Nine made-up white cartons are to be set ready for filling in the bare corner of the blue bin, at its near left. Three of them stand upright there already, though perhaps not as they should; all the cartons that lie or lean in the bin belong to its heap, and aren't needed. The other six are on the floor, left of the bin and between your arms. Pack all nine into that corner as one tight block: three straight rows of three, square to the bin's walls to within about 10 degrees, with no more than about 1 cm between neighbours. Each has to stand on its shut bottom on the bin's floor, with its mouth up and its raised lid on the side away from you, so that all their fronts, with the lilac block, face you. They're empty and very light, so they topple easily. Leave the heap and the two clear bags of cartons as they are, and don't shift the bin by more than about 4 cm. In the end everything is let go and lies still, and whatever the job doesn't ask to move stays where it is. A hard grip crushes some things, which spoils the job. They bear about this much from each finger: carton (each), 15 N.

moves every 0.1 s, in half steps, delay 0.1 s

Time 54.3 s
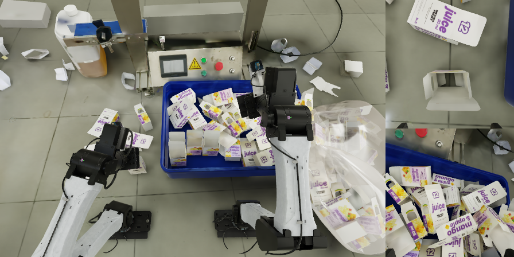C561 R553630353512566574593467514094 L444673315498591541599498510069

hold
hold
L501508504502498499525
L501516510506496500525
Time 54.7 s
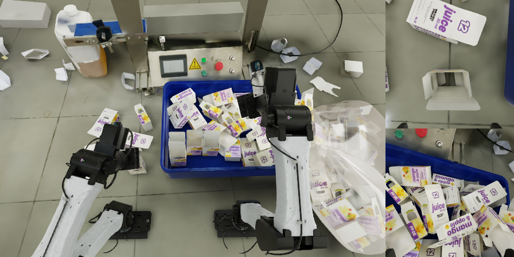C561 R553630353512566574593467514094 L444673315498591540600498509075

L503532510506496500513
L504534513508496500500
L502522516508494500500
L503516518510496499500
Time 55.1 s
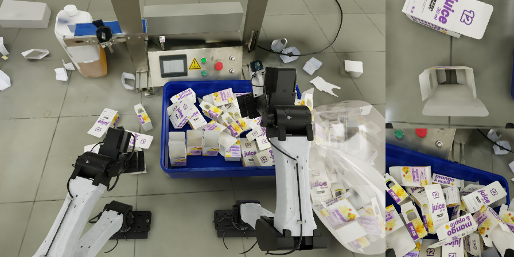C561 R553630353512566574593467514094 L444680314497593538599499510094

L503514518510496499500
L502516516508496500500
L502514514508496500500
L502506514508498500500
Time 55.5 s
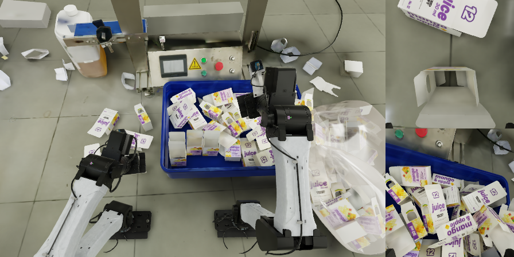C561 R553630353512566574593467514094 L444684314497592538599498511094

L499506513508498500500
L499504513507498502500
L501508510507498502500
L500508508
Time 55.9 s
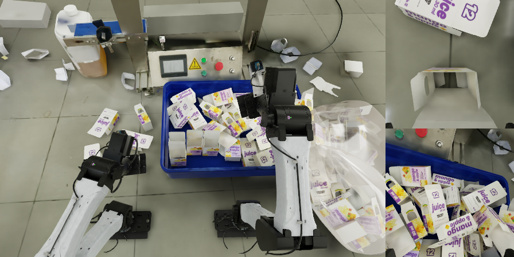C561 R553630353512566574593467514094 L444686314497592538599498511094

L500504508506498500500
L499498511506498500500
L499494513506498500500
L501494512506498500500
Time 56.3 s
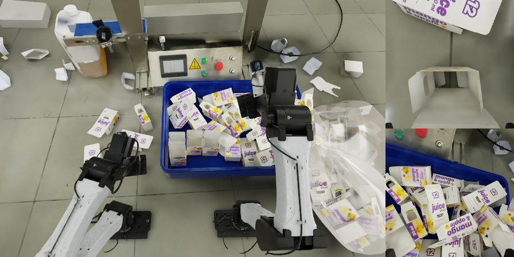C561 R553630353512566574593467514094 L444688314497592538599499511094

L501494510506498500500
L501494510506498500500
L500494508
L500496506
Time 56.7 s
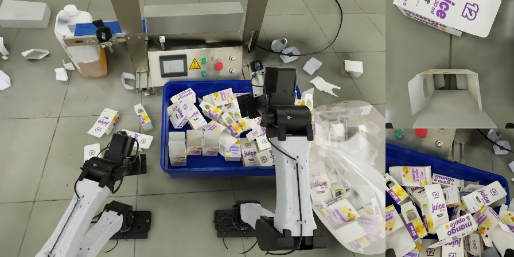C561 R553630353512566574593467514094 L444687315497592539599498511094

L499498504
hold
hold
hold
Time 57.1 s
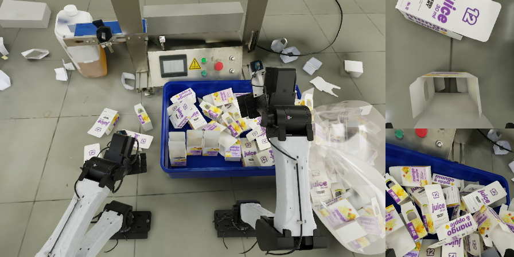C561 R553630353512566574593467514094 L444687316497591541599498512094

hold
L500500500500502500468
L500500500500500500468
L499500498500500500482
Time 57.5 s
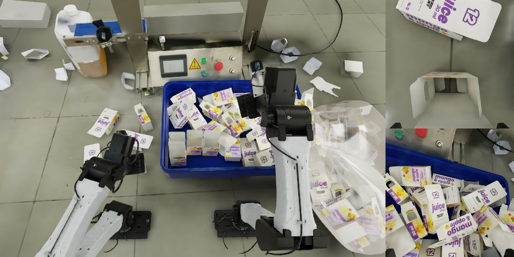C561 R553630353512566574593467514094 L444687316496591541599498513072

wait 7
L500496500
L500490500
L502484499498508501500
L502476499498516501500
L502472501500524500500
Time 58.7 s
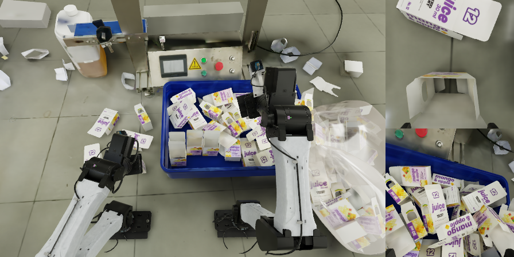C561 R553630353512566574593467514094 L444687315497591540599499511064

L505472503501528498500
L507480502501540498500
L509484504499550498500
L512484505501556498500
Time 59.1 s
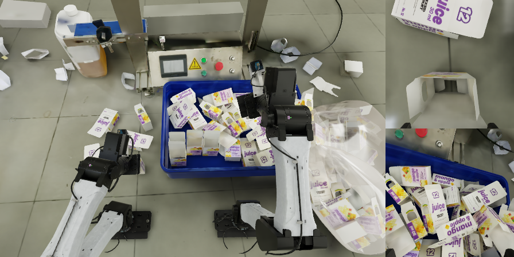C561 R553630353512566574593467514094 L443685315500592540600500500064

L516482506503562497500
L519482507503564495500
L521480509505566495500
L522482510505566495500
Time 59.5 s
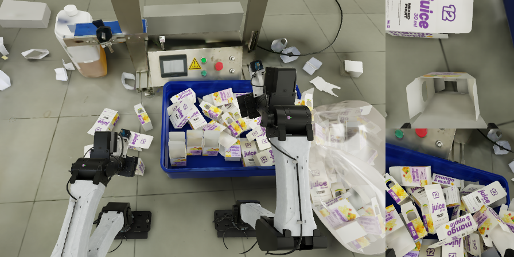C561 R553630353512566574593467514094 L442685316509592538597500476064

L524484510503568495500
L521482509505566495500
L522480510504566493500
L521480509506564492500
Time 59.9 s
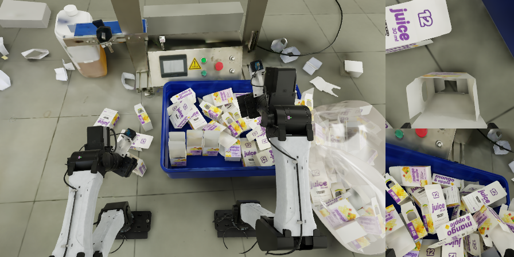C561 R553630353512566574593467514094 L442685317519593532587500450064

L521482509506564492500
L521482509506564492500
L521480509505564490500
L521480509505562490500
